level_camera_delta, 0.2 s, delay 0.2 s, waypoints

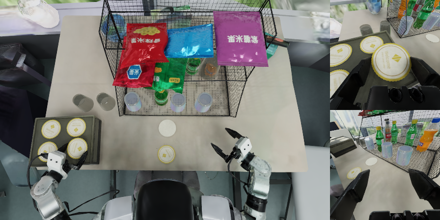R 209 723 85, -68 31 67, 72 11 68, 81. L -345 720 43, 29 51 81, 94 -2 -33, 78. Camera 843, -1 96 26, 100 1 0

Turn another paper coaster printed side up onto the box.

R510501500502504493501 L482505496496495503488
